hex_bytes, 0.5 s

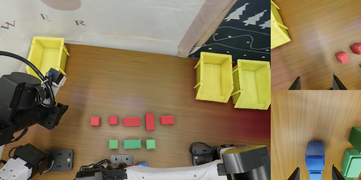R -31 668 -81, 1 100 1, -2 -1 100, 46. L -225 562 113, 19 91 38, 89 0 -45, 46. Camera 728, 1 96 27, 100 -1 0

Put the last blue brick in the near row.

57F9DE6827D080E83C7EF7FD7FF8038008008007F8
